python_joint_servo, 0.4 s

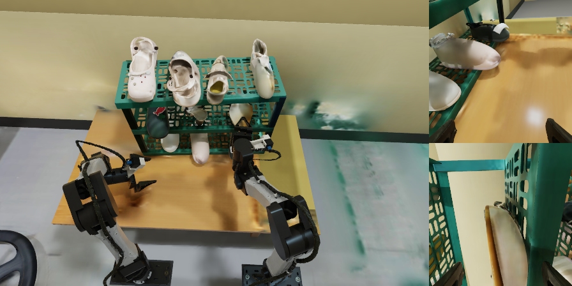R joints 22 97 55 37 25 92, 490 -109 243, 99 -6 -9, -9 0 -100, 81. L joints 29 110 68 -60 70 112, 345 241 127, 39 -85 -34, -92 -36 -16, 93. Camera -89 -14 998, 55 1 -83, 4 -100 2
right.servo_j([0.383, 1.698, 0.953, 0.640, 0.437, 1.611])
right.gripper.move(0.081)
left.servo_j([0.507, 1.921, 1.193, -1.051, 1.216, 1.957])
left.gripper.move(0.093)

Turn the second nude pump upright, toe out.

right.servo_j([0.379, 1.727, 0.981, 0.664, 0.442, 1.598])
right.gripper.move(0.000)
